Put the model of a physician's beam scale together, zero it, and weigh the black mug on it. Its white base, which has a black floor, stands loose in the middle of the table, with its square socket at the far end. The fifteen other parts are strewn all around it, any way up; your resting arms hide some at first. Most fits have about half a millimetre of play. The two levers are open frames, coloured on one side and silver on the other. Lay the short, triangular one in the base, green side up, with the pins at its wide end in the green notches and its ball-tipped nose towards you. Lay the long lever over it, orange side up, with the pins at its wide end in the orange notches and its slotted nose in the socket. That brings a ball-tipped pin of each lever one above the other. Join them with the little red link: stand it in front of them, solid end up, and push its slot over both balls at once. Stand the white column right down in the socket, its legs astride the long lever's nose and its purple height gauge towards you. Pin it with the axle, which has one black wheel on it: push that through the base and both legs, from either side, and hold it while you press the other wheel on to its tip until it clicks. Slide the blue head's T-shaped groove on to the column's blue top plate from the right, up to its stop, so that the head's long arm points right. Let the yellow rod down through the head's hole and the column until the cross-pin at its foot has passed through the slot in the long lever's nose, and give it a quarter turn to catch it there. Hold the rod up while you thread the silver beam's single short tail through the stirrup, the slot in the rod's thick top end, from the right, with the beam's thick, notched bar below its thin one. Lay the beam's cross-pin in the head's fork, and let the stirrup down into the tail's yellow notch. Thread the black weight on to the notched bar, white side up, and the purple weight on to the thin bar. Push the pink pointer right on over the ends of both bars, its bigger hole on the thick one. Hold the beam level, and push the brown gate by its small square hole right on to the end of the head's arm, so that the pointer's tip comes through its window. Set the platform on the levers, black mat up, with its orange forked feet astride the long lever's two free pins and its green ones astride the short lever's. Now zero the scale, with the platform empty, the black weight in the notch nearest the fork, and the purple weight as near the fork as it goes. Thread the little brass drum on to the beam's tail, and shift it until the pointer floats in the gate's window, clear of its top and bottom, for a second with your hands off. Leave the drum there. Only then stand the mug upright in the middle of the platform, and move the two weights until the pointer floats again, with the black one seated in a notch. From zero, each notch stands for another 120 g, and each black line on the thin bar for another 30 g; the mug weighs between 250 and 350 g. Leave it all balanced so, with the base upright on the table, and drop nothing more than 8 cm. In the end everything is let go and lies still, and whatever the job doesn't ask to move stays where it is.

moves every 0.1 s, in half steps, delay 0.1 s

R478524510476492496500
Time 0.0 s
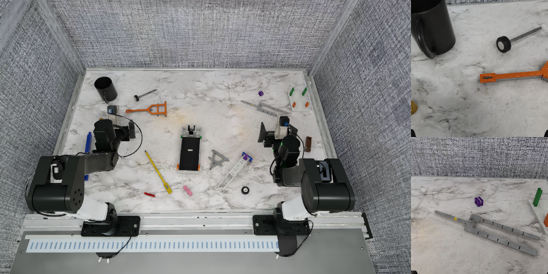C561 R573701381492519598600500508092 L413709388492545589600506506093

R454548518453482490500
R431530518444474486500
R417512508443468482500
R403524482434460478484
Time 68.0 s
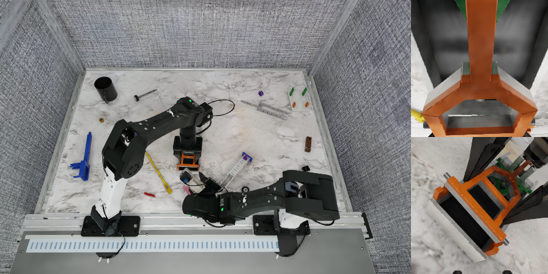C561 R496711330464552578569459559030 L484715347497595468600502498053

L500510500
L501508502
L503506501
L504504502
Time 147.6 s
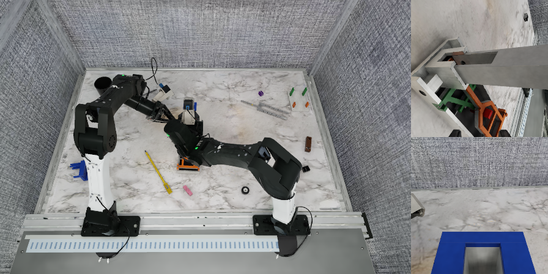C561 R490685385496524597600503503027 L472707386583551478541417462028

hold
R500500500500500500514
R500500500500500500507
R500500500500500500506
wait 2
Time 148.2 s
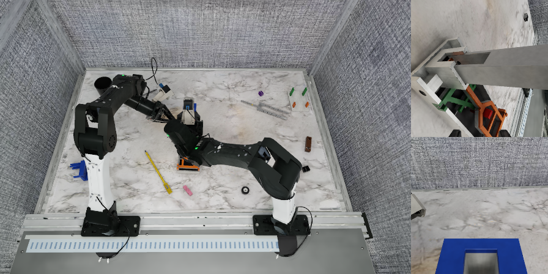C561 R490685385496524597600503503034 L472707386583551478541417462028

hold
R501510502500500500504
R500518500
R500526500500500500507
R500528500500500500505
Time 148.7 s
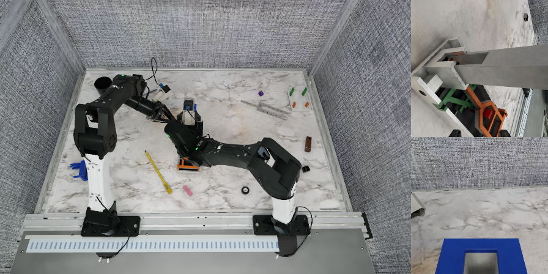C561 R490686385496524597600504503038 L472707386583551478541417462028

R498520501
R498516501
R500514500
R502518499500500500500
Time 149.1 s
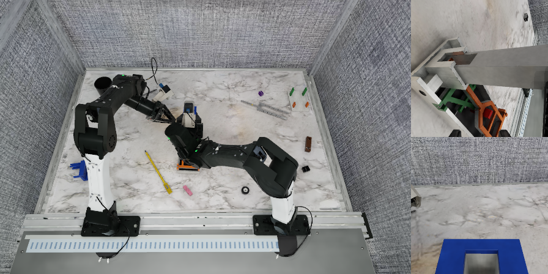C561 R490689385496524597600504503041 L472707386583551478541417462028

R502518499
R500512500
R500508500
R500506500
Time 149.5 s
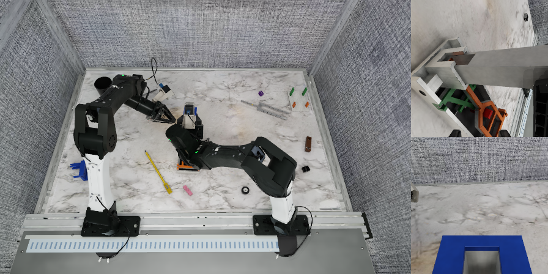C561 R491691385496524597600504503041 L472707386583551478541417462028

R500506500
R500506500
R500506500
R502504499
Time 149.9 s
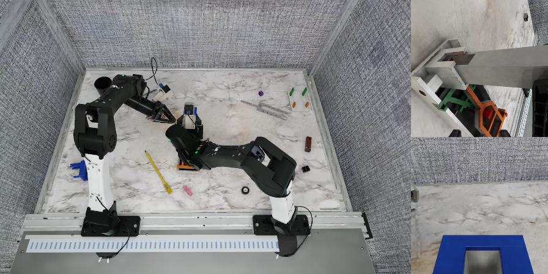C561 R490691385496524597600504503041 L472707386583551478541417462028

hold
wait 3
R503500486499502498500 L472508523518504512500
R507500474498504497500 L444518546537508524500
R504498450496500491500 L406518580556508535511
